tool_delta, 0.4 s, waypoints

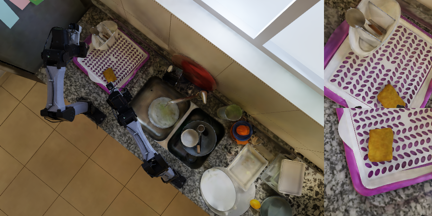R -242 1153 161, -36 74 57, 85 0 53, 77. L -382 1035 375, 20 86 47, 98 -14 -16, 31. Camera 1473, 0 100 7, 100 0 0

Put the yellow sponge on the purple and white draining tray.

R499502497499500501501 L500500500500500500501
